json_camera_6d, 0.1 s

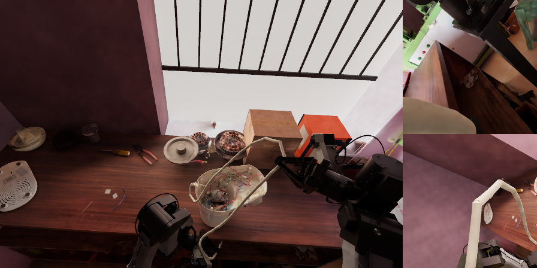R 193 68 477, -82 -39 41, 25 41 88, 6. L 65 465 770, 93 36 7, -36 93 10, 7. Camera 907, 3 -69 -72
{"right": {"position": [0.193, 0.068, 0.477], "rotation": [0.513, -0.824, 0.240, 0.246, 0.408, 0.879], "gripper": 0.006}, "left": {"position": [0.065, 0.465, 0.770], "rotation": [0.030, 0.123, -0.992, -0.364, 0.926, 0.103], "gripper": 0.007}}

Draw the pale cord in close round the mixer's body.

{"right": {"position": [0.193, 0.068, 0.477], "rotation": [0.513, -0.824, 0.242, 0.245, 0.410, 0.878], "gripper": 0.000}, "left": {"position": [0.065, 0.465, 0.770], "rotation": [0.030, 0.123, -0.992, -0.364, 0.926, 0.103], "gripper": 0.000}}
